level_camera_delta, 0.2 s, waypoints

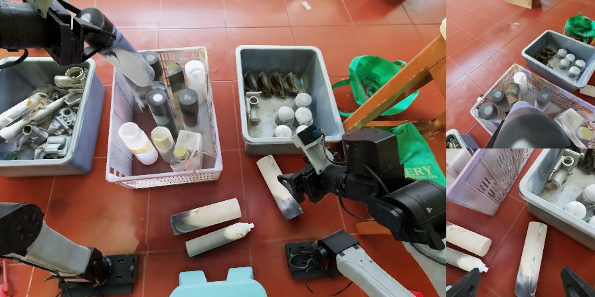R 191 501 164, -43 79 45, 80 10 59, 88. L -204 289 345, 57 54 61, 70 6 -71, 46. Camera 717, 4 92 39, 100 -4 0

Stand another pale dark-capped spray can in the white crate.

R520561487479518479501 L467505531508491513459
